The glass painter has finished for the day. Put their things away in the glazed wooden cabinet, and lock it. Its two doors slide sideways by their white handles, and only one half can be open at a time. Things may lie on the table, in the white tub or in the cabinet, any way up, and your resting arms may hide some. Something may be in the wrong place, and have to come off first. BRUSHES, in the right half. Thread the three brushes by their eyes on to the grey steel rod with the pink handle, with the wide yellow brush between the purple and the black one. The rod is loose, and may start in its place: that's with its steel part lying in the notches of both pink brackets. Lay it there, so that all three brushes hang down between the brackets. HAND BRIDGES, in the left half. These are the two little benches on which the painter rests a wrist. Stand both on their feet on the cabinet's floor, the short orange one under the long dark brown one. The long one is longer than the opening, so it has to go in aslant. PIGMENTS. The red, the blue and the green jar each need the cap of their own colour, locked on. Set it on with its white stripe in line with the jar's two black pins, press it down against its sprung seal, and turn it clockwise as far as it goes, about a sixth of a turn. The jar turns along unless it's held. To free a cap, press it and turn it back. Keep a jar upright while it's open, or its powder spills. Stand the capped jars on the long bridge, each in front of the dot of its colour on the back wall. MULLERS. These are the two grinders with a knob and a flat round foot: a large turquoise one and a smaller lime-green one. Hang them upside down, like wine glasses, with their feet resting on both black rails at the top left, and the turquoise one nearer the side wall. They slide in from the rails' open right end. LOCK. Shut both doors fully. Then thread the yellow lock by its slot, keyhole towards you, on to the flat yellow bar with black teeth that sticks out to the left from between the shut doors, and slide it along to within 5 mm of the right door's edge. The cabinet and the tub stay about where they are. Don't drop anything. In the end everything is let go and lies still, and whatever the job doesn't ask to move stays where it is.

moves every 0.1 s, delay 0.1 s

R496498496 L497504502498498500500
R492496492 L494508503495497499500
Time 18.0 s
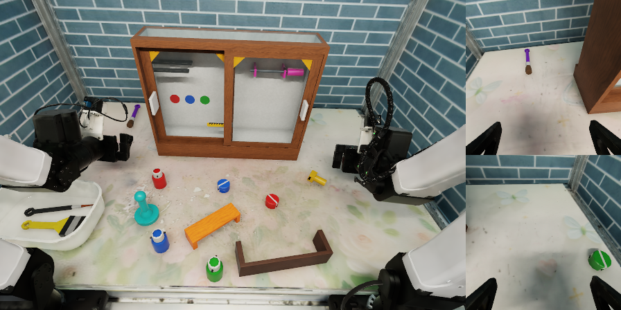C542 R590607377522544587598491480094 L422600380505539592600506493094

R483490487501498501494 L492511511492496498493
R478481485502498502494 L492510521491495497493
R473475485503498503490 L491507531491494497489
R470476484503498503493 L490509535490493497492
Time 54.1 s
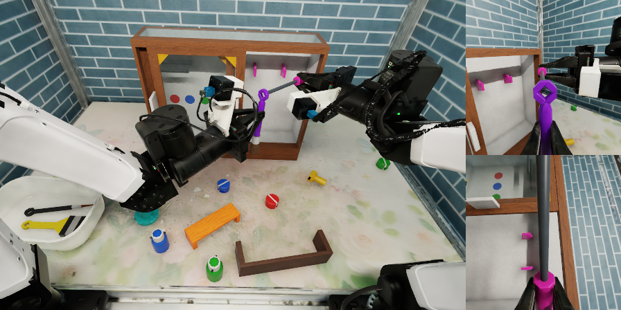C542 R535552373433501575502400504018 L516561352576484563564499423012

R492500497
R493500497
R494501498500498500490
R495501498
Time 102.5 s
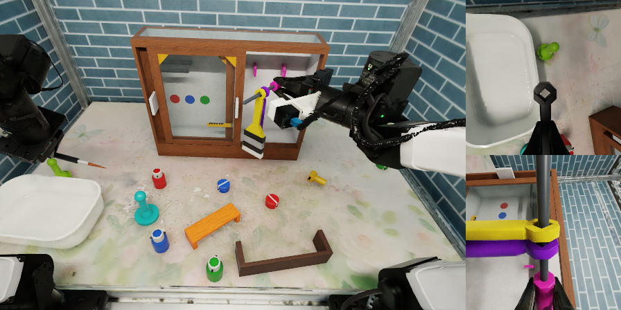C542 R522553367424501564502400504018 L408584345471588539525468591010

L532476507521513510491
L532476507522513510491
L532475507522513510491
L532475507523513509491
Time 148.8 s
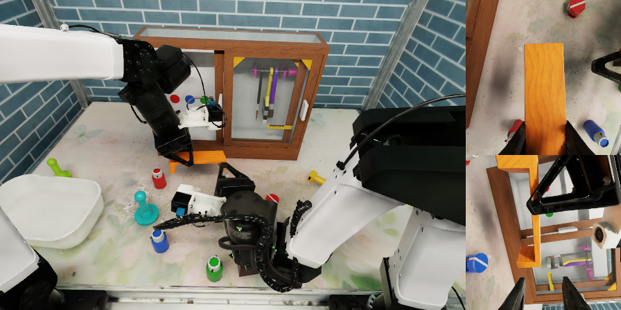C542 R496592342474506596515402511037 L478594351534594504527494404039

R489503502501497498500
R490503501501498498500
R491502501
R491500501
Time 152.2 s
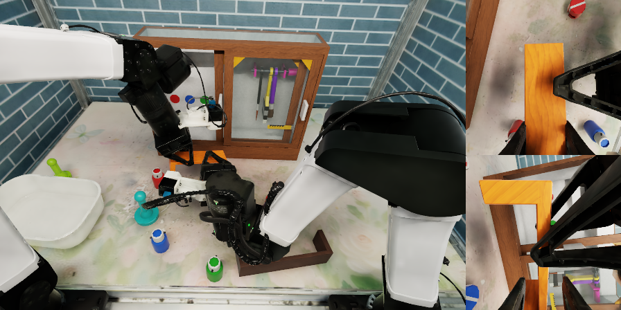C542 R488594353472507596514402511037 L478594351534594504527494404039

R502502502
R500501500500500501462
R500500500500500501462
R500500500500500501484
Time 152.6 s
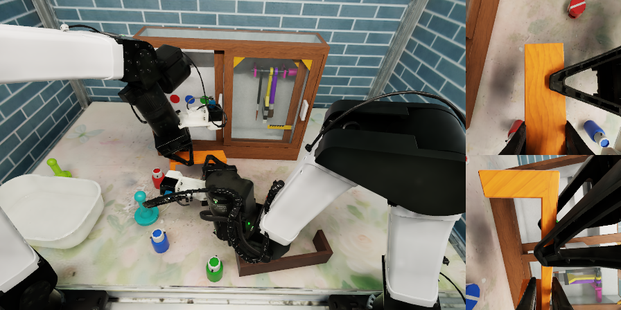C542 R488594354473508596514402512012 L478594351534594504528494404039

R501501500500500499493
R501501500500500499493
R501501500500500500493
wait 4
L501500500500500500514
L500500500500500500508
L500500500500500500507
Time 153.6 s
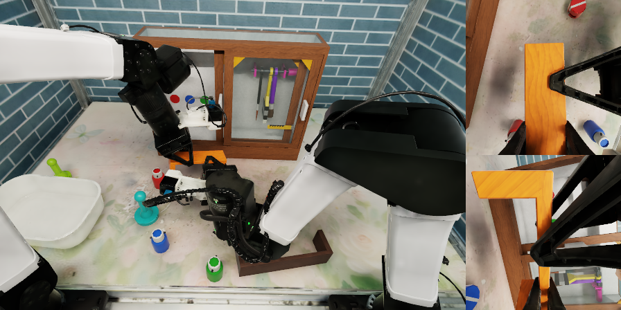C542 R488594354473508596514402512008 L478594352534594504528494404044

hold
hold
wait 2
L499500499500500500505
R500498499 L499500499500500500505
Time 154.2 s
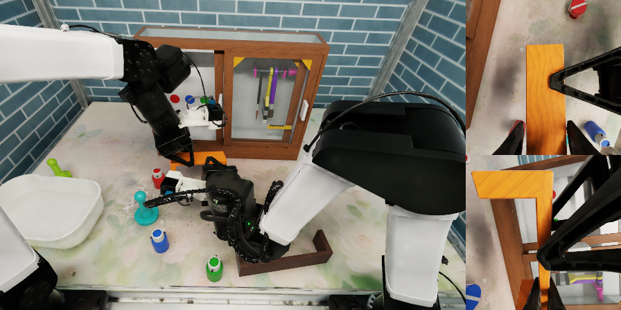C542 R488595354473508596514402512008 L478594352535594505528495404048

R500498499
R500498500
R500498500
R499497500
R499497500 L499498499
R499498500 L498495498
R499498500 L495486498
R499498500 L492478497
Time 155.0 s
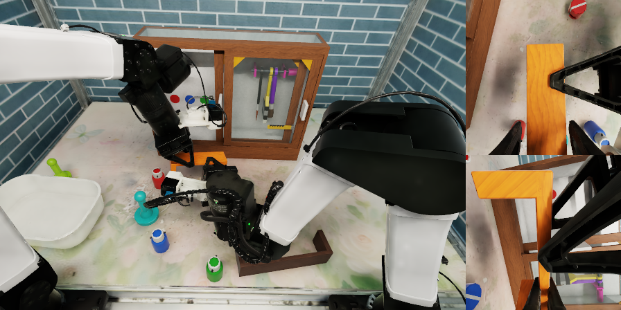C542 R489595354473508596514402512008 L478593352534594504528494404051

R499498500 L487466495
R499498500 L483458490
R499498500 L485464488
R500498500 L482465481
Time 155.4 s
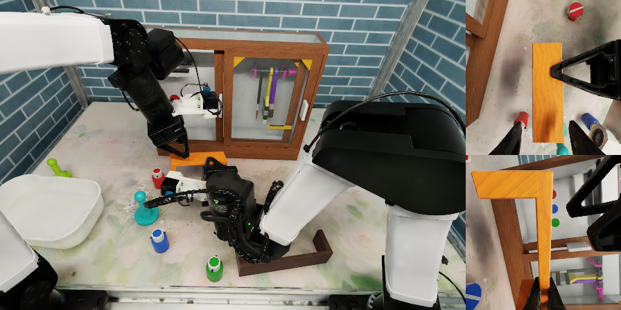C542 R489595354473508596514402512008 L475585352535594506528496404051

L479468476
L478469475
R498497503500501499493 L477470470
R497495505 L475474465
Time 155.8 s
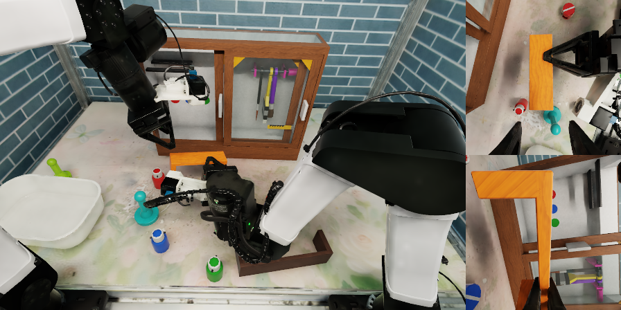C542 R489595354473508596514402512008 L469576347534594507529496404051

R495494507500502498493 L474477461
R491493514499504496493 L473485457497501500500
R490494520498506494493 L473494453495501500500
R490496525497509492493 L473500452494501500500
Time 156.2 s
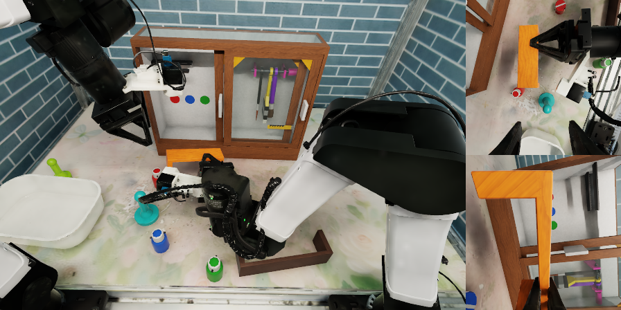C542 R486592356474507596515402512008 L461567338534593509529499404051

R490506532495512489493 L477502456495501499500
R490517536494514486493 L481503460495502499500
R492526536493514484493 L486505465495502499500
R497533530493512484493 L490505473496502499500
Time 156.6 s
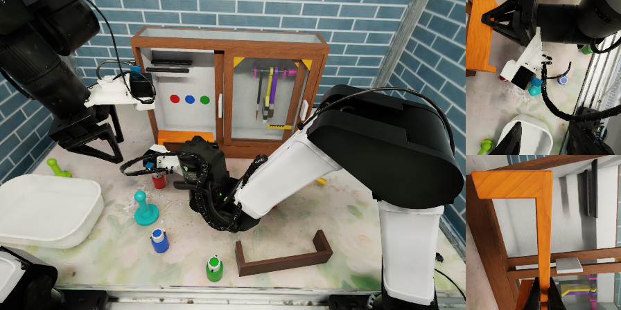C542 R480588366483509598514402511008 L453567327534594509529498404051

R501532523493511486493 L494505480496501499500
R502528518495509489493 L497505485496501498500
R502524515496508491493 L498504487496501498500
R503521513496507492493 L499504488496501498500
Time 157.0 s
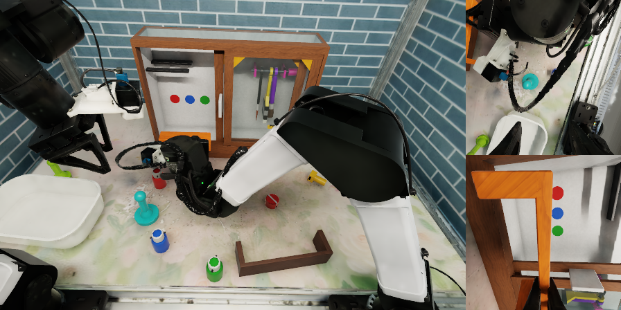C542 R478595373492514599505401515008 L450567322533594508528498404051

R504517511497506493493 L500503489496501498500
R504515509497506494493 L501503491496500498500
R505516508498506495493 L501503492496500498500
R504517508498506495493 L501503493496500498500
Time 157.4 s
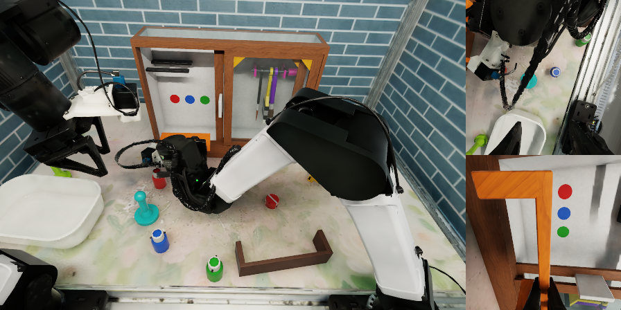C542 R477597376495516599503401516008 L450568321533594508528498404051

R505518509498506494493 L501503493496500498500
R505516508498505495493 L502503493496500498500
R506512506498504495493 L502502494497501498500
R506510504498504496493 L501501496
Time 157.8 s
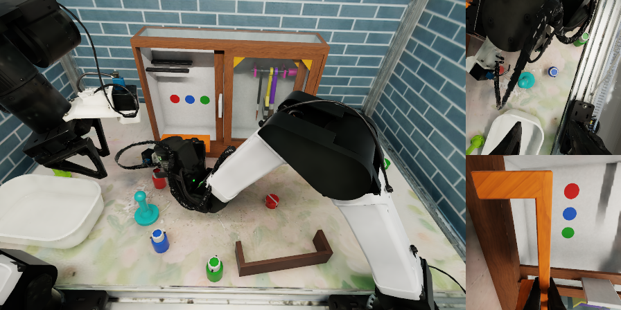C542 R477600377498517599502401517008 L450568320534594505528495404051

R505509503498504496493 L501501498
R505509503498504496493
R505509503499503496493
R505509502499503496493
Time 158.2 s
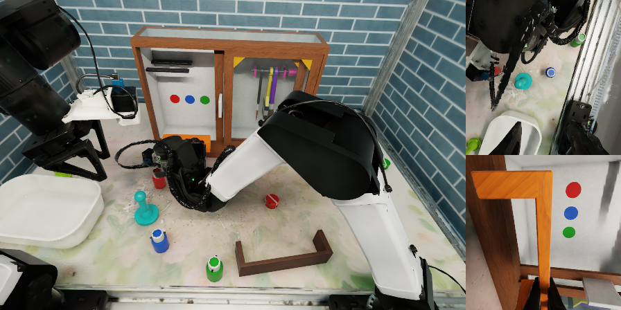C542 R477600378499517599501401517008 L450568319535593504528494404051

R504507501499502497493
R502504501
R500499500
R500498500
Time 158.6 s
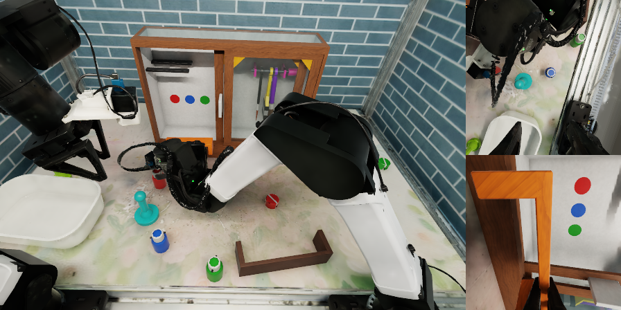C542 R478603378502518598498402518008 L450568319535593504527494404051

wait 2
R498500503
R497500505
R496501511
R496502516
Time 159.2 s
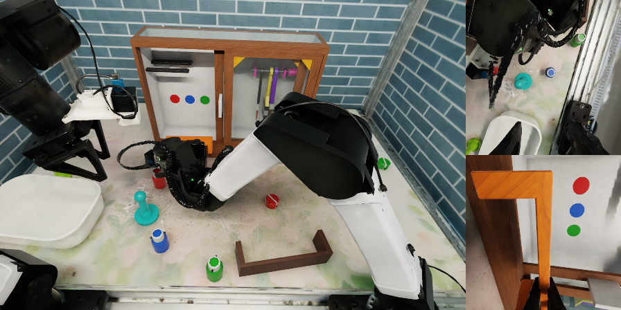C542 R478602379502518598499402518008 L450568319535593504527494404051

R496503522499500499493
R495504526
R494504531498498498493
R494505533498497498493
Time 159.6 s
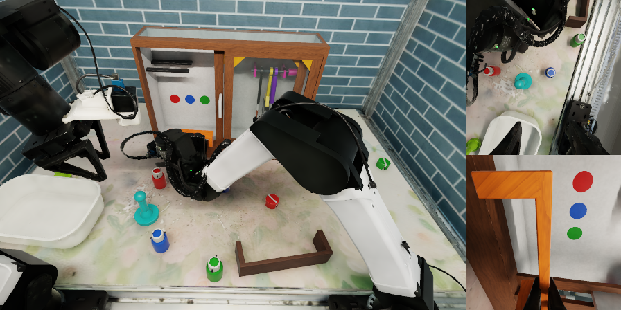C542 R478602387506517598502401517008 L450568319535593504527494404051

R494507534498496498493
R493507533498496497493
R493508529498495497493
R492508525498495497493
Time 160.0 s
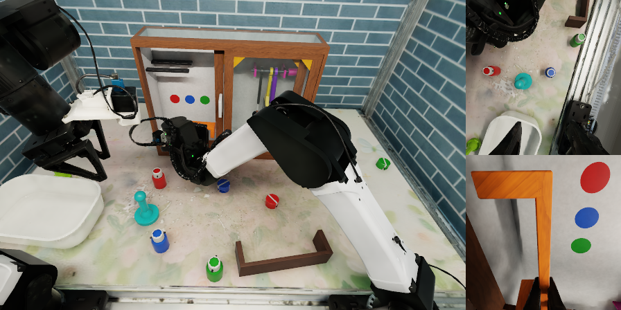C542 R479603398507518598503402517008 L450568319535593504527494404051

R492507516498495497493
R491506511499495499493
R491506509500495500493
R492506507501496501493
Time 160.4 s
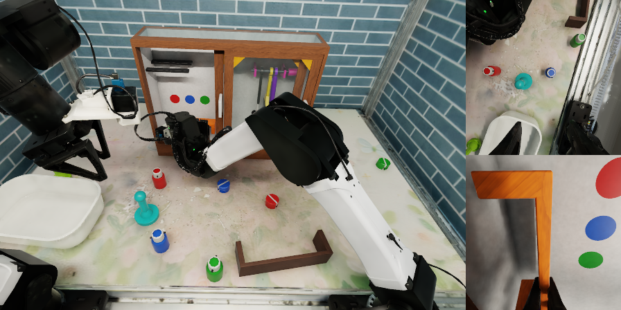C542 R479604404507518598502402518008 L450568319535593504527494404051

R495506505
R495505500
R493503497501497501493
R491503495501496500493
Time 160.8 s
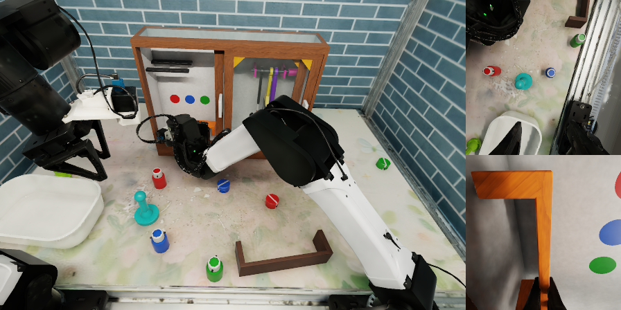C542 R479607405507519598501402519008 L450568319535593504527494404051

R491504494501496500493
R495504497500497500493
R498503500500498499493
R498503500
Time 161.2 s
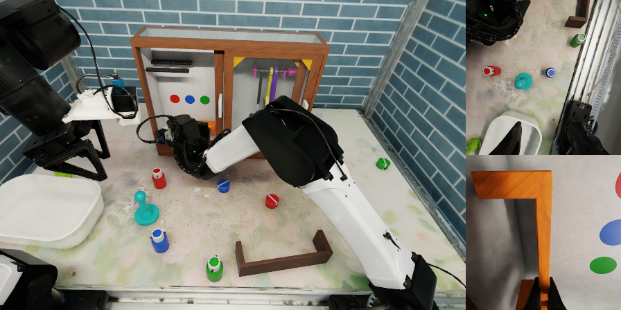C542 R479608405507519598501402519008 L450568319535593504527494404051

R496503499
R495503498
R495502498
R495502498
R495502498
R496502498
R497501499
R497502499
R498502499
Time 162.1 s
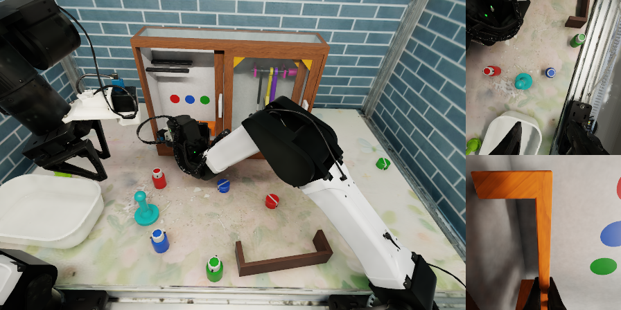C542 R479608406506519598500402519008 L450568319535593504527494404051

R499502500
hold
hold
hold
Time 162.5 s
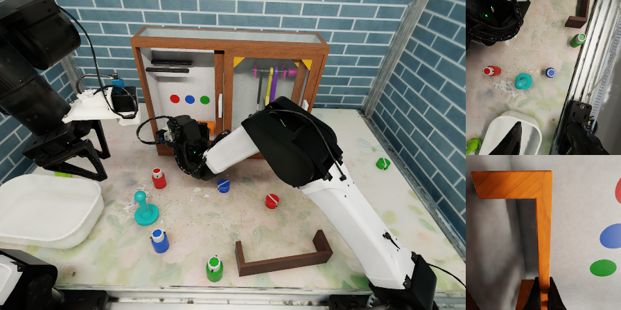C542 R478608406505518598500402518008 L450568319535593504527494404051

hold
R501501499500500500514
R501501499500500500505
hold
R501501499499500500495
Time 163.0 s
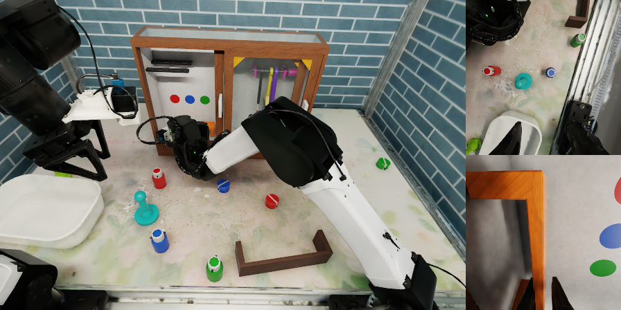C542 R478608406505518598500402518015 L450568319535593504527494404051

hold
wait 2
R500500500500500500504
hold
hold
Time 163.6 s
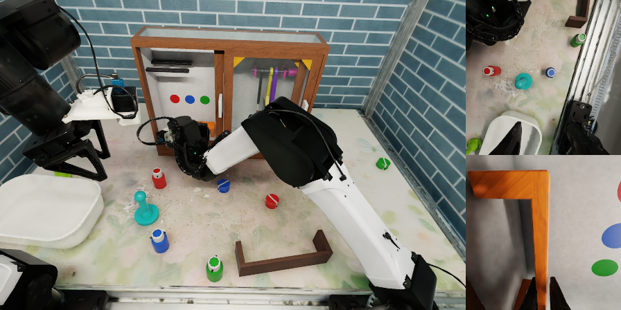C542 R478608405505519598500402519014 L450568319535593504527494404051

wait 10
R500501499
R500501498
R500496496500500501500
R499490493501501502500
R499487488502501503500
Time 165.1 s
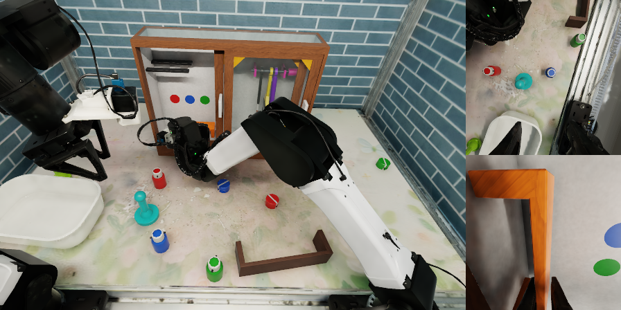C542 R479609405505519598500402519015 L450568319535593504527494404051

R498484483502501503500
R499480476501501501500
R499477471
R499470466
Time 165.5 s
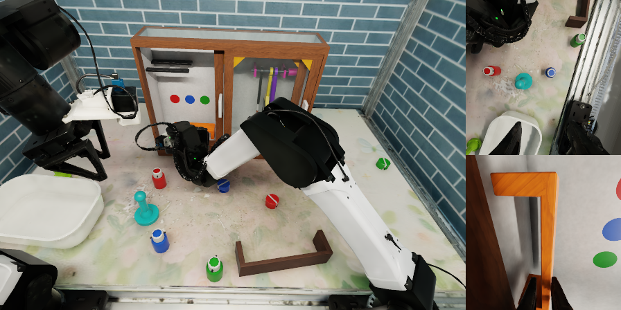C542 R478610400504520598499402520015 L450568319535593504527494404051

R501463465
R504464461502503502500
R507468459502504503500
R508477469502504502500
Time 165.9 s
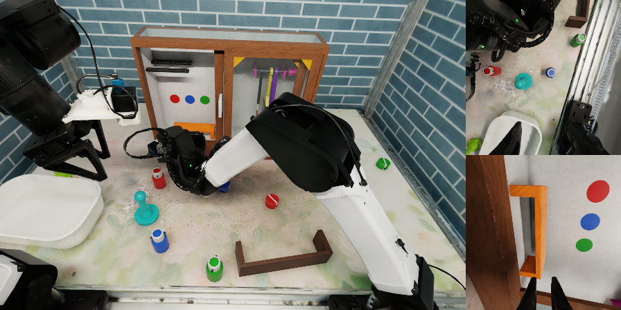C542 R477604388502520598498402520015 L450568319535593504527494404052

R515482470502506502500 L500501501
R522484469502507501500 L500502501
R524483470502507502500 L500503501
R530480475503508503500 L499508505501502501500
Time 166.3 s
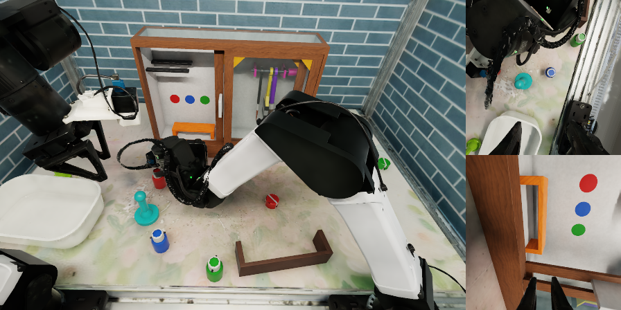C542 R480603378504521598497402521015 L450569319535594504527494404052

R537480480503509504500 L499513509502504502500
R537484486502509503500 L499513510502505502500
R539485497503510503500 L498518514503507502500
R541486508503510503500 L498523518504508502500
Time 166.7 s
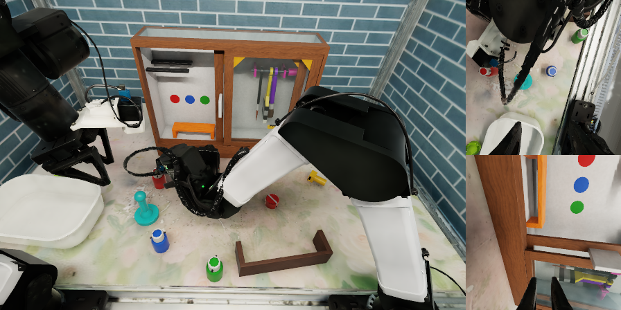C542 R488601371508521597499402521015 L450573321533594502525493403052

R545488512503510502500 L497526519504509503500
R545487518503510502500 L498530523504511503500
R536484518504508503500 L498530524505512503500
R527483516504506503500 L498529523505512503500
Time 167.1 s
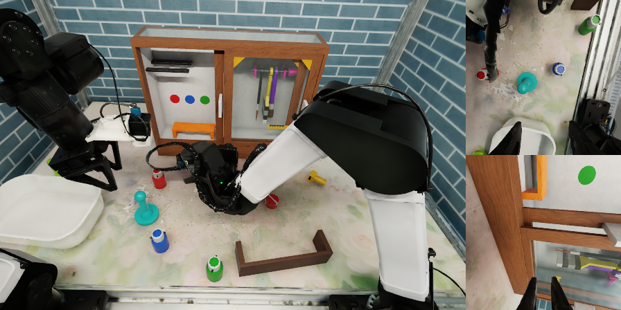C542 R502602374517521596500402521015 L449582325530595499517494402052

R517485511503503502500 L499520518505509502500
R511486508502502502500 L499515517506508502500
R508486506 L498513514505507501500
R507487505 L498514512503506501500
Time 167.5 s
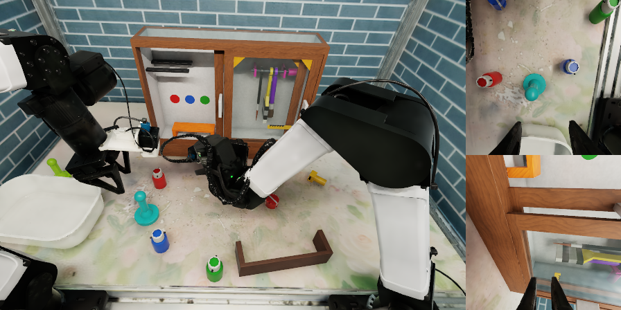C542 R507601378521520596502402520015 L449590330528596499508497400052

R508488505 L498513510502505501500
R507488504 L498510509502505501500
R505488503 L498506507502504501500
R503487503503501501500 L498506506502503501500
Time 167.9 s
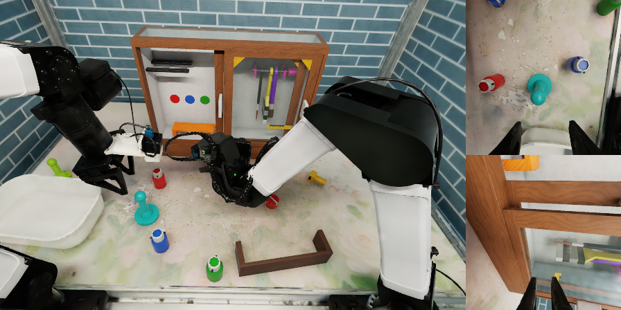C542 R509601379521520596502402520015 L448594333527596499503498400052

R502487502503501501500 L498507505501503501500
R502487502 L498509504500503501500
R503489502 L498507504
R503489501 L498504503
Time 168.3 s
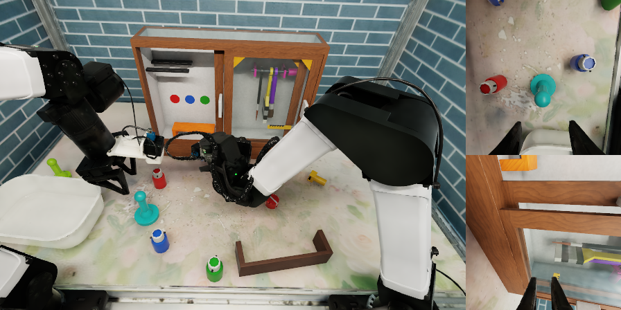C542 R509601379521520596502402520015 L448596334526597499501499400052

R503490501 L499502501
R502491501
R502495500
R502499500
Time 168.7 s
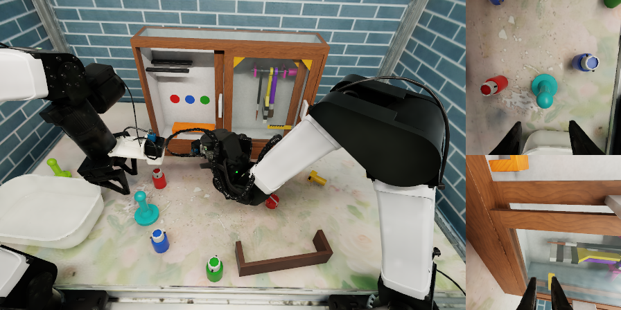C542 R509598379521518596503402518015 L448597335526597500500500400052

hold
hold
hold
hold
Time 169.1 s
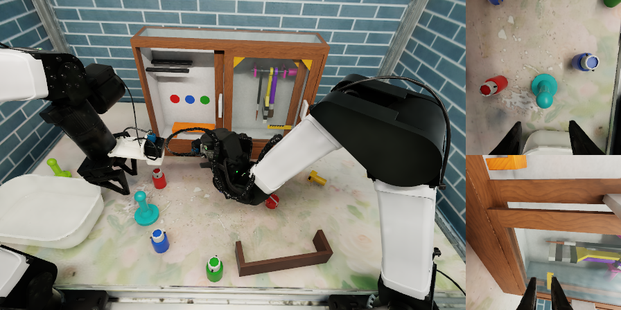C542 R510598379522518596503402518015 L448597335526597499499500400052

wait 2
L501503501
L501505501
L503511501
L505515501
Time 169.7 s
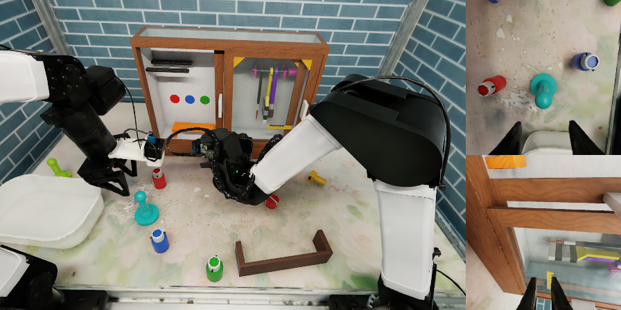C542 R510598379522518596503402518015 L448598334526597499499499400052

L507517502
L507516503
L508513503
L507508503
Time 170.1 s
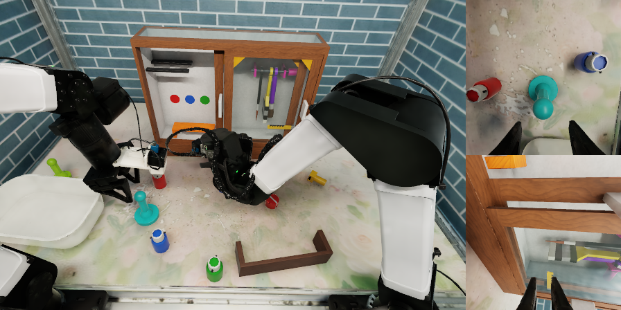C542 R510598379522518596503402518015 L448603334525597498499498400052

L507506503
L506506503
L506508501
L506507501
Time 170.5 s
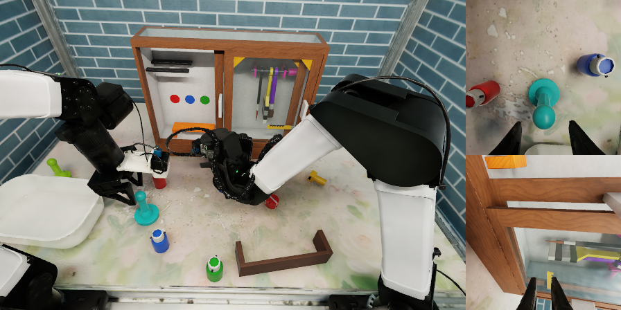C542 R510598379522518596503402518015 L449606334525597499499499400052

L506506501
L506504502
L505503501
L504501500
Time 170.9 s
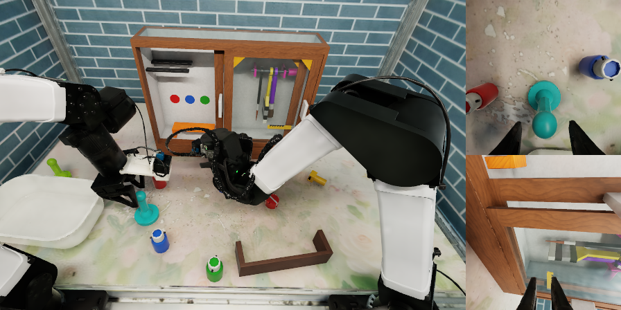C542 R510598379522518596503402518015 L450608335526597499500499400052

L503500500
L503500499
L503500499
L503500499
